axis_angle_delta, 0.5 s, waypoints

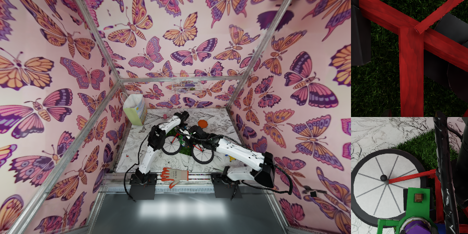R 235 -9 213, 47 53 -71, 76 -65 1, 20. L 355 -32 73, -8 -32 -94, -96 28 -1, 39. Camera -116 49 883, 64 1 -77, 0 -100 -2

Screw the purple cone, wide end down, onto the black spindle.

right position: 0.0 0.0 0.0; gripper: 0.0
left position: -0.1 -0.2 -1.1; rotation: 0.04 0.25 0.97 1.1
